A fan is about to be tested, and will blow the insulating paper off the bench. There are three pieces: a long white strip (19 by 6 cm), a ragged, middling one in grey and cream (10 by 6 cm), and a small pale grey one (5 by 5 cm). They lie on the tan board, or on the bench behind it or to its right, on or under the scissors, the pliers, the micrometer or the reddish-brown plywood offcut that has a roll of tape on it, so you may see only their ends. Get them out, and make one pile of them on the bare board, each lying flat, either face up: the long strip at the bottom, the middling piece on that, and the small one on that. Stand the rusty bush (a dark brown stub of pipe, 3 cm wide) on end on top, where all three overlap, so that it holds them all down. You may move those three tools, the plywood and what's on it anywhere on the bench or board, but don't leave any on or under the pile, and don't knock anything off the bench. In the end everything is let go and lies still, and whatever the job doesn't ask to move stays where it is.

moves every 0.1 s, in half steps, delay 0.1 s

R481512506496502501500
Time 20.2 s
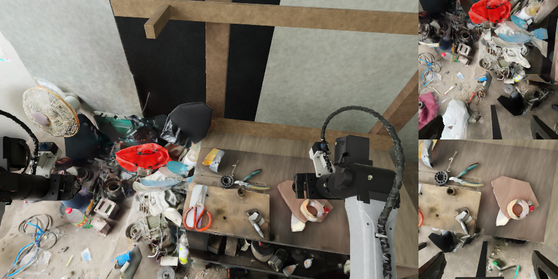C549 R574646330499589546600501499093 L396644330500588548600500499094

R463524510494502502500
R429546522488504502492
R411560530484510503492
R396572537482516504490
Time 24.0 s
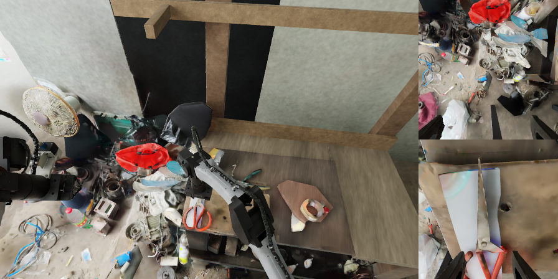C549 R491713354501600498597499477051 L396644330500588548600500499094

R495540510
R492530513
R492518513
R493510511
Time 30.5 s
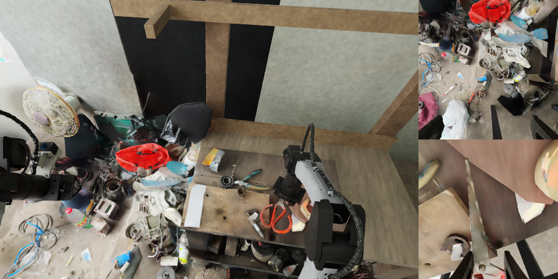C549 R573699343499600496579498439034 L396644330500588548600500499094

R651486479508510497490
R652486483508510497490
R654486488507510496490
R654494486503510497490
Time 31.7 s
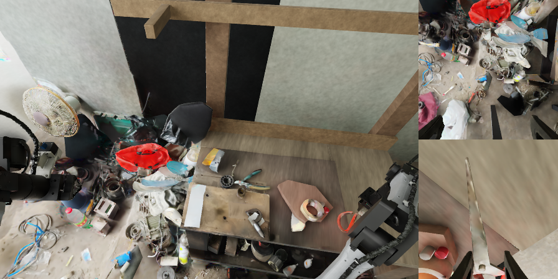C549 R644704334499600500556500417034 L396644330500588548600500499094

R502584506
R507568508
R510548511504498494490
R510536509504498494490
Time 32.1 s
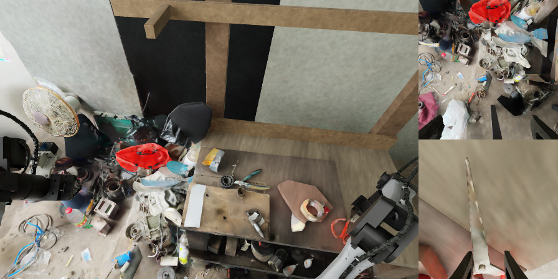C549 R643717333497600498556500417034 L396644330500588548600500499094

R506532506503498495490
R504530505
R501522504
R501516502
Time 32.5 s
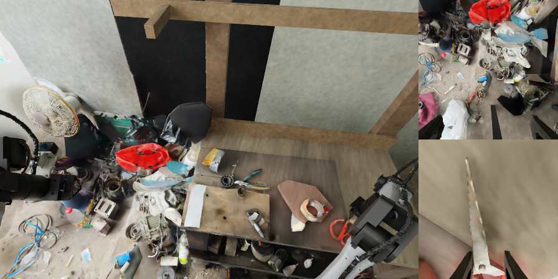C549 R644720333499600499556500417034 L396644330500588548600500499094

R498510501
R497510499
R496508499
R496508499
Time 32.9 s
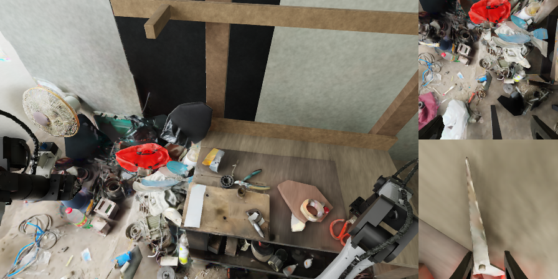C549 R644721334499600500556500417034 L396644330500588548600500499094

R497506499
R498504501
hold
hold
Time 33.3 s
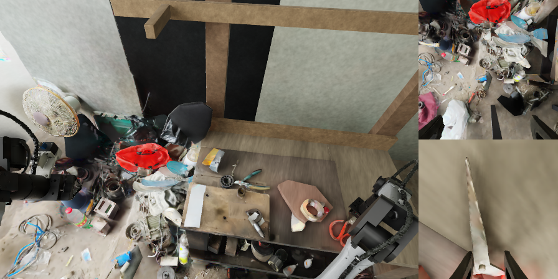C549 R644722333499600499556500417034 L396644330500588548600500499094

hold
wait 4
R500500500500500500514
R500500500500500500512
R500500500500500500511
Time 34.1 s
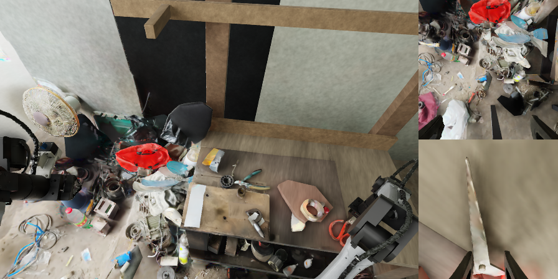C549 R644722334499600499557500418046 L396644330500588548600500499094

hold
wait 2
R500476500
R500452500
R500420500
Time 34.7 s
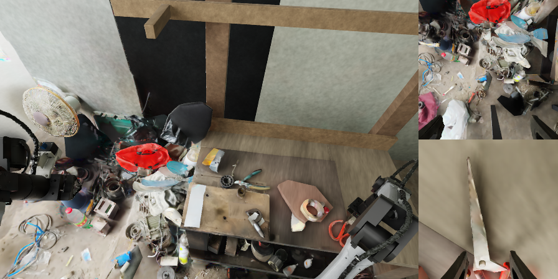C549 R644722333499600499557499418046 L396644330500588548600500499094

R503390503
R489372504503498497500
R468364500503496497500
R417392496504488499500
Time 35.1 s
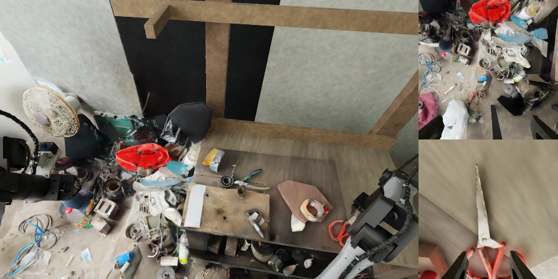C549 R644712334498600498557499418046 L396644330500588548600500499094

R377422499504482499500
R348456498502480499500
R348476507505480496500
R360484516509482495495
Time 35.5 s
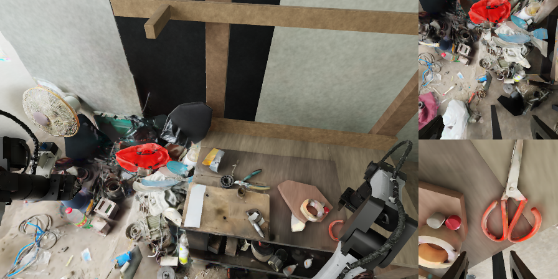C549 R623702333497600495567499426046 L396644330500588548600500499094

R367482517510484492495
R370480521512486492495
R365482520513488494500
R364484516513488496500
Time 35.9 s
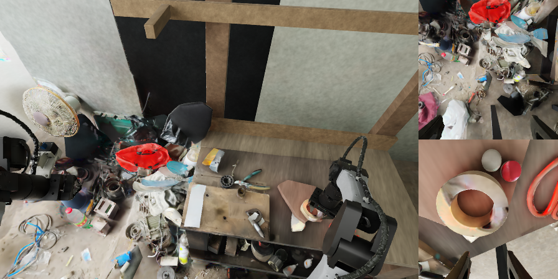C549 R597703334498600494578498437040 L396644330500588548600500499094

R364486516511490496500
R362486515511490496500
R358488518510490499500
R359488514510492499495
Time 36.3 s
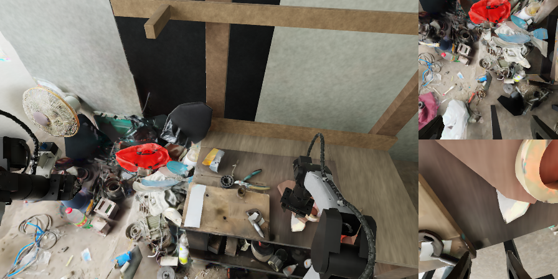C549 R573703335500600495586498449039 L396644330500588548600500499094

R359488514511492501495
R358490512509492501500
R356490512509492501500
R356492517507494502500
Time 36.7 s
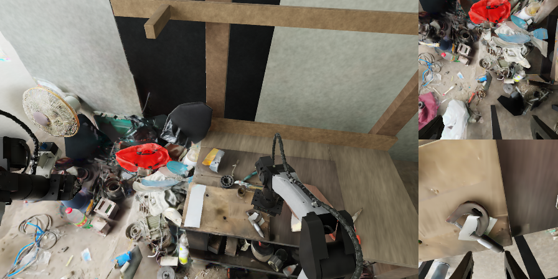C549 R548703335501600496592497461035 L396644330500588548600500499094

R351494523507494502500
R353498520505492503495
R353500516503492503495
R356508512503490501495
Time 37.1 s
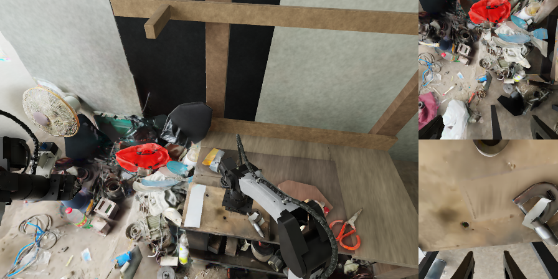C549 R519704337501600499596499474030 L396644330500588548600500499094

R358516510501490502500
R363524506498490501500
R369528506498490501500
R396524505498494501500
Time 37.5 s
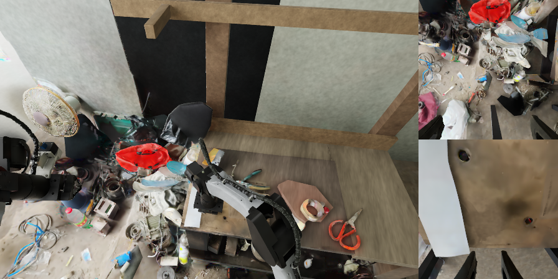C549 R498708338501600500599499483028 L396644330500588548600500499094

R421518503498496501500
R460506501
R484496501
R500492500
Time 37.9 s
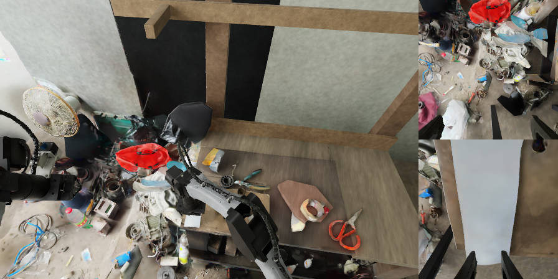C549 R485713339501600500599499489028 L396644330500588548600500499094

R501492502
R499492503
R497492503
R499494503
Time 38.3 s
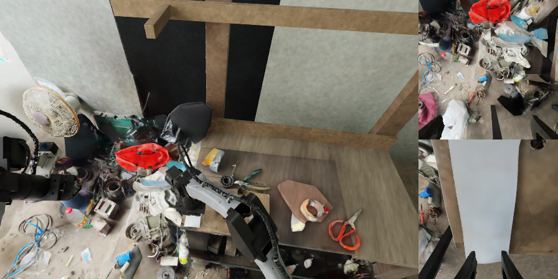C549 R485712339501600499599499488028 L396644330500588548600500499094

hold
hold
hold
hold
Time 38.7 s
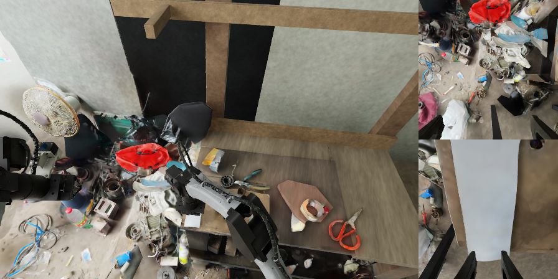C549 R485712339501600499599499487028 L396644330500588548600500499094

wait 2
R499518503
R501534502
R501546504
R501554502
R501546504502496499500
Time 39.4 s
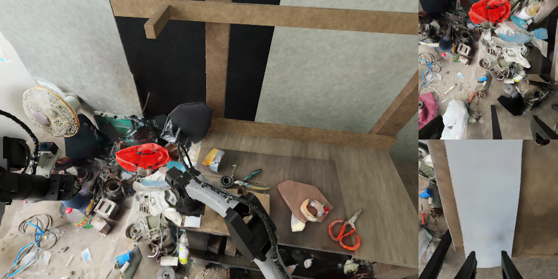C549 R485716338501600498599498487028 L396644330500588548600500499094

R504534505503492501500
R520520508503474501500
R540518506503454501500
R561518507502436499500
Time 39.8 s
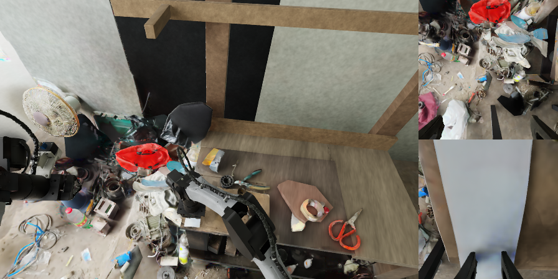C549 R485718338500600498600500492028 L396644330500588548600500499094

R577518508501426497500
R587518509500420494500
R594518509502416493500
R595518506501414491500
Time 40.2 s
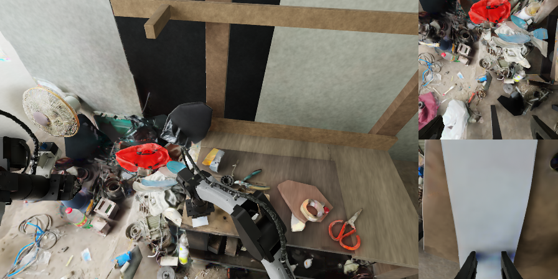C549 R492718339497600499597503524028 L396644330500588548600500499094

R597518505501412491500
R595518506501412491500
R596518504503410491500
R589518502503418491500
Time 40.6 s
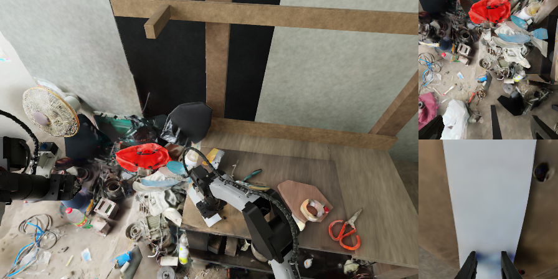C549 R503718341496600499580504560028 L396644330500588548600500499094

R582518500501426489500
R560516497501448489500
R545516495499468490500
R534516493499482490500
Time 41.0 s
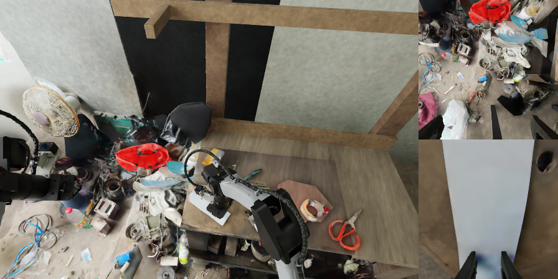C549 R510718342496600499557503582028 L396644330500588548600500499094

R532516494499490490500
R532516494499494492500
R530516494499496492500
R530516494499498492500
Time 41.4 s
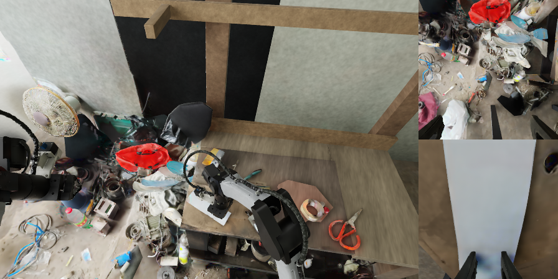C549 R511718342497600499553502585028 L396644330500588548600500499094

R530516494499500492500
R530516494499500492500
R530490494499500492500
R530464494499500492500
R535430492499500492500
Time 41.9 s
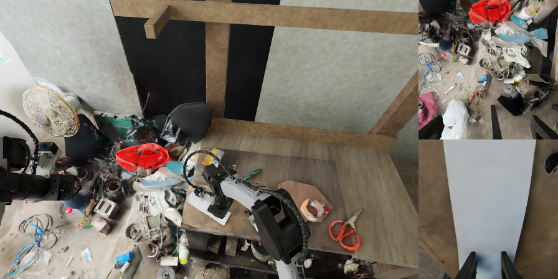C549 R512718341497600499553502585028 L396644330500588548600500499094

R536396494499500492500
R571400493507502496500
R611420486511506496500
R655458471508510493494
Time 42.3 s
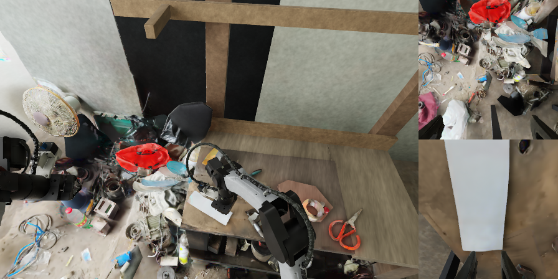C549 R518708342500600499555501584028 L396644330500588548600500499094

R671488468506510492494
R664502474508506491494
R657504483515504493500
R653500491519502494500
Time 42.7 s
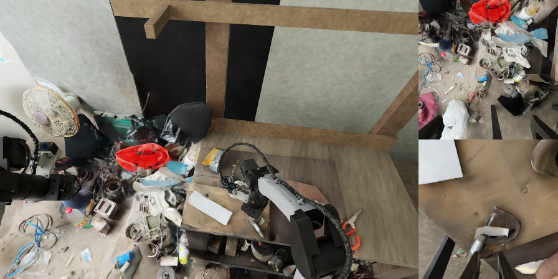C549 R549707335505600497565499576020 L396644330500588548600500499094

R652498493521500493500
R649498496521498493495
R646502495518498492495
R620500498516494492500
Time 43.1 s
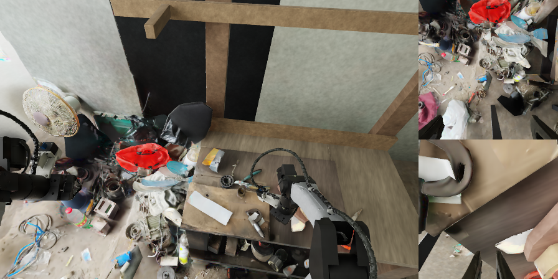C549 R571708332507600502570494571016 L396644330500588548600500499094

R595498500515492493500
R552494504513490494500
R523492505511488496500
R506492504509490497500
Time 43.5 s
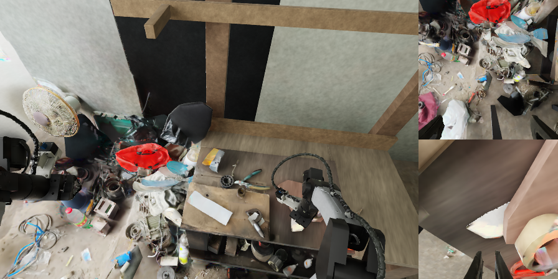C549 R586710331509599505571490570015 L396644330500588548600500499094

R503492501508492497500
R499492503508494497500
R499490503508496497500
R499492503506498498500
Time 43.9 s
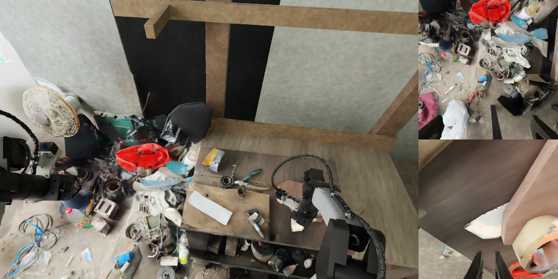C549 R586709331509599507569489571015 L396644330500588548600500499094

R501494502
hold
hold
hold
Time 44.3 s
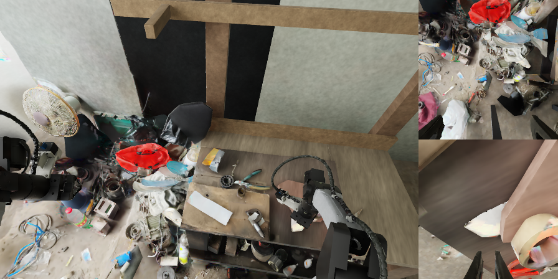C549 R586709331510599508569488572015 L396644330500588548600500499094

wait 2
R504518501
R509536501
R509552501
R509560503
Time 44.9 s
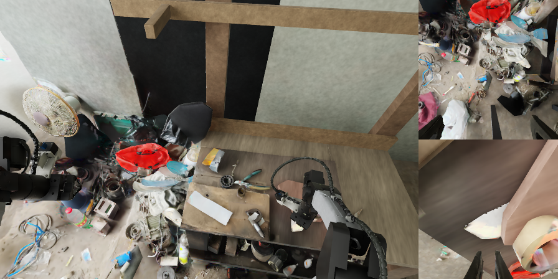C549 R586711331510599509568487572015 L396644330500588548600500499094

R508564504
R506564504
R506552506
R506544506
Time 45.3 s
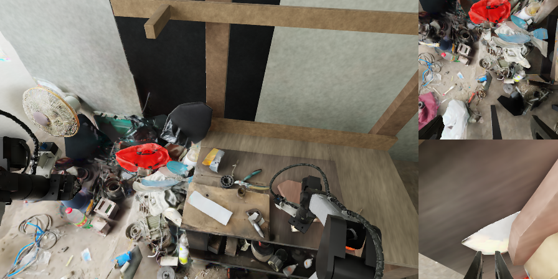C549 R586719330510599508568488572015 L396644330500588548600500499094

R506528506
R503520503
R503516501
R501516497
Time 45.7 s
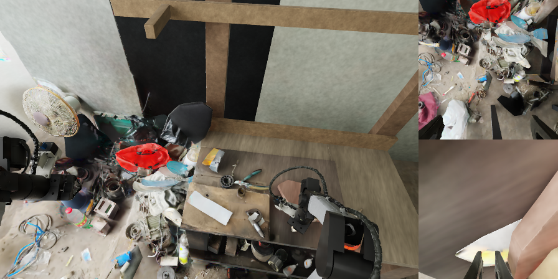C549 R587721332510599510568486572015 L396644330500588548600500499094

R503516495
R500516494
R501514496496500501506
R501508496498500501506
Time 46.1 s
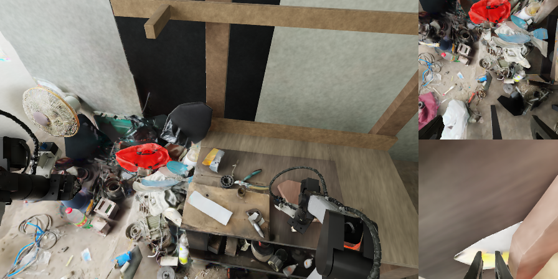C549 R587722332510599510568486572016 L396644330500588548600500499094

R501508496496500501514
R498508494496500501510
R496508493495500504517
R492508490495500504512
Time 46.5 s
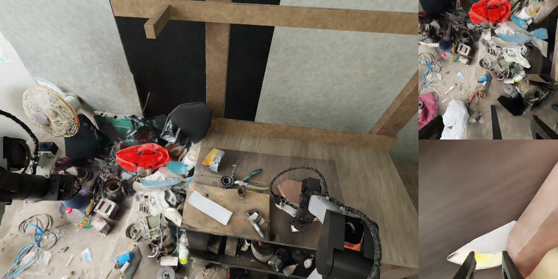C549 R588722333512599512568483571032 L396644330500588548600500499094

R489508487493500504519
R488508483491498505513
R485510480492498507519
R483510476490498508513
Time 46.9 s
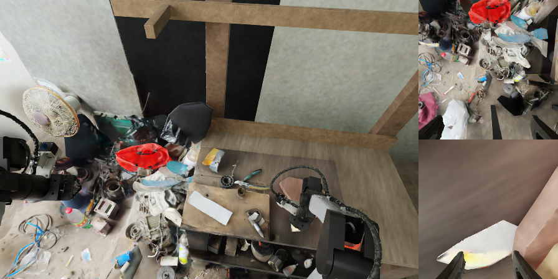C549 R590721335514598514568480570058 L396644330500588548600500499094

R480512473488498508517
R477512470487498511511
R477514468487500511513
R475516464485500511508
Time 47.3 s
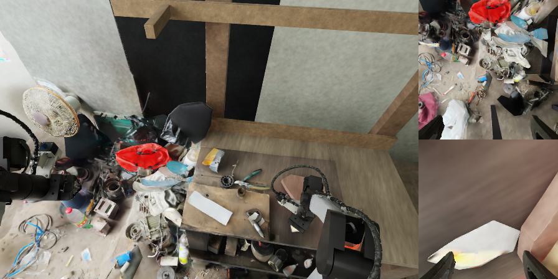C549 R591720336515598516568478570075 L396644330500588548600500499094

R461516467485500511505
R447516469485500511500
R436516473485500511500
R424516475485500513500
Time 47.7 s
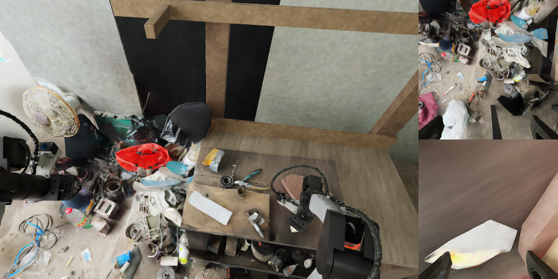C549 R590720336517597515568478570081 L396644330500588548600500499094

R421516478486500515500
R420514481487500517500
R434514480489502516500
R449514479489502516500
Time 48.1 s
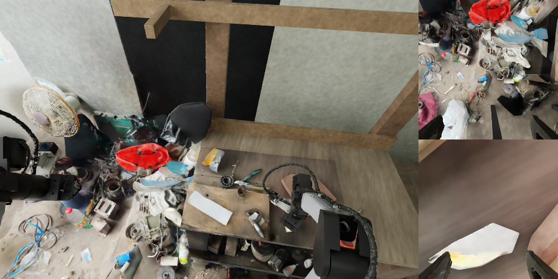C549 R584720337516598514567479571081 L396644330500588548600500499094

R463514479490502514500
R466514480490502514500
R466512480490500514500
R466514480490500514500
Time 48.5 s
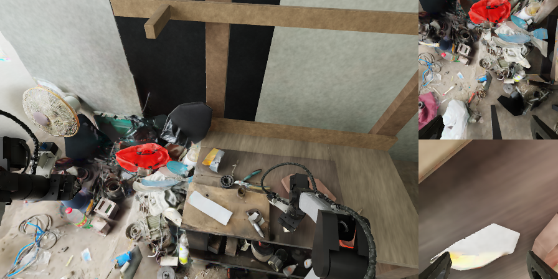C549 R582720337516598513568480570081 L396644330500588548600500499094

R466512480490498514500
R466512480490498514500
R466494482490504514500
R466474482491510516500
R470468487492536520500
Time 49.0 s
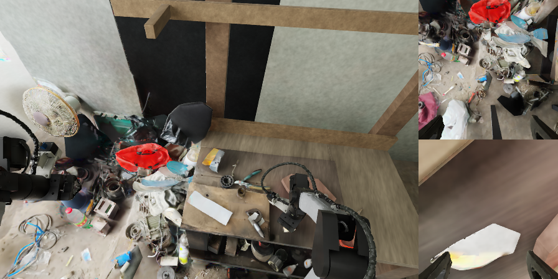C549 R581720336514598511569482570081 L396644330500588548600500499094

R483462499498560518500
R494462513501578516500
R497470511501588516500
R497478509497592516494
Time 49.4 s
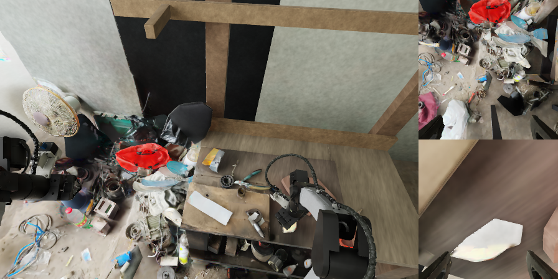C549 R579717336509599507585489551082 L396644330500588548600500499094

R501480508497596516494
R501480510496598514495
R502478512497598511500
R501478510497592509500
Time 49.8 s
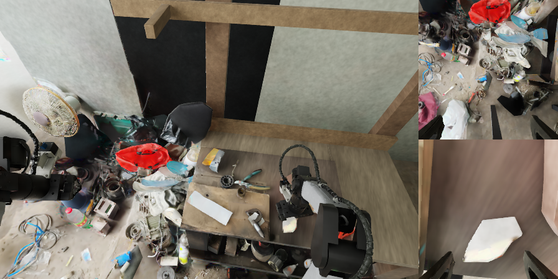C549 R580716337504600502599496510075 L396644330500588548600500499094

R501478510496588508500
R502480506497562505500
R501484504499540504500
R501486502501522502500
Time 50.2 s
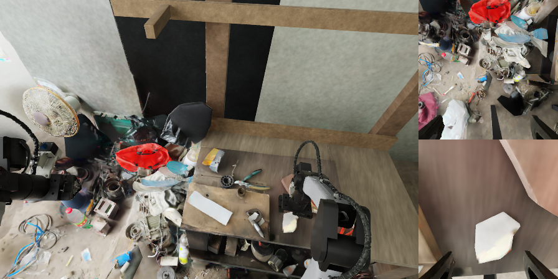C549 R580715338501600499596499474075 L396644330500588548600500499094

R502486506503512501500
R502486506502508499500
R502486506
R503486508
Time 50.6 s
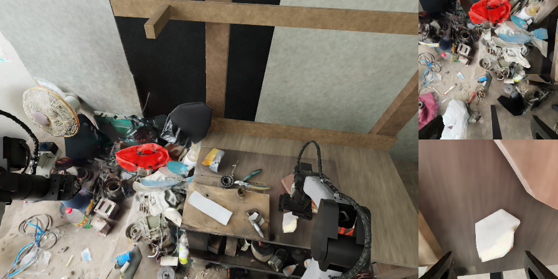C549 R580715338500600498595499468075 L396644330500588548600500499094

R502488506
R501492504
R500496500
hold
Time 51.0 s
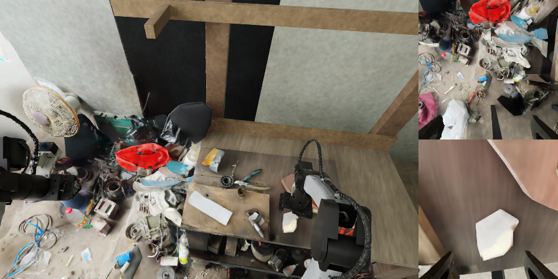C549 R580714338500600498594499466075 L396644330500588548600500499094

R501496502
R501496502
R501496502
R501496502
hold
R501496502
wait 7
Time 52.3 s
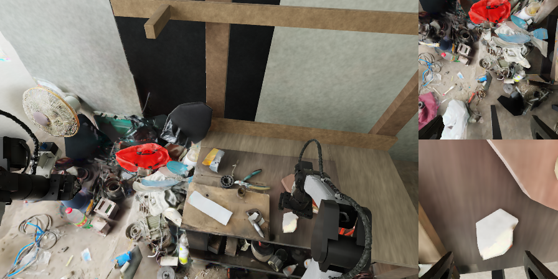C549 R580713339500600499594499466075 L396644330500588548600500499094

hold
R508518499
R518534498500504500500
R518552496
R512570492
R501572491
R499568492494498502500
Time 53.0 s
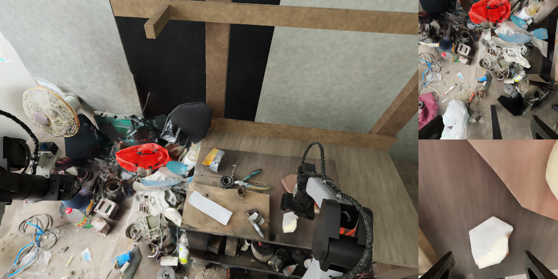C549 R582718339501600500593500464075 L396644330500588548600500499094

R500550494
R500538494
R499532492
R498532488494498502500
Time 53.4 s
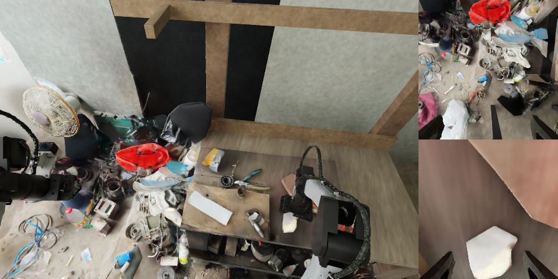C549 R582720339501600502593500464075 L396644330500588548600500499094

R497528486494498502500
R499516490
R499508496
R497508492
